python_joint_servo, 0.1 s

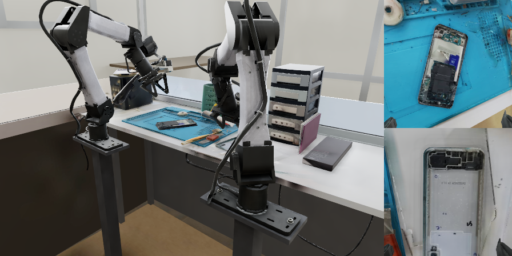R joints 48 103 69 -43 18 53, 290 -71 60, 38 -4 -92, -14 -99 -1, 92. L joints 7 71 55 -55 26 13, 270 270 143, 36 -39 -85, -24 -92 32, 91. Camera -494 -560 380, 71 62 -33, 65 -76 0
right.servo_j([0.831, 1.793, 1.212, -0.756, 0.320, 0.933])
right.gripper.move(0.092)
left.servo_j([0.121, 1.243, 0.967, -0.951, 0.450, 0.220])
left.gripper.move(0.091)

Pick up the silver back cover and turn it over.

right.servo_j([0.829, 1.823, 1.193, -0.720, 0.339, 0.936])
left.servo_j([0.137, 1.226, 1.000, -0.969, 0.483, 0.224])
left.gripper.move(0.092)
